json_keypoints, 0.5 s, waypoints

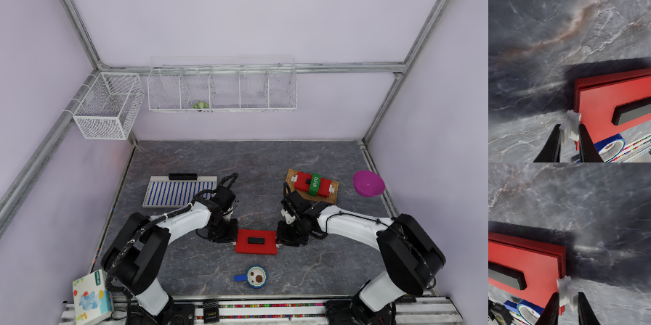R 221 -82 37, 2 38 -93, -6 -92 -38, 17. L 233 91 39, -2 -36 -93, -6 -93 36, 18. Camera -118 63 894, 64 -2 -77, -2 -100 1
{"right": {"points": [218.6, -127.2, 148.6, 222.6, -64.8, 44.5, 220.3, -99.2, 30.5]}, "left": {"points": [234.4, 133.6, 150.7, 231.5, 73.2, 45.4, 233.7, 108.6, 31.9]}}

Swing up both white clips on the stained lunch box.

{"right": {"points": [218.9, -101.6, 155.6, 221.9, -70.8, 39.2, 220.2, -90.4, 35.7]}, "left": {"points": [233.4, 106.6, 156.1, 231.6, 77.1, 39.3, 232.8, 96.7, 36.0]}}
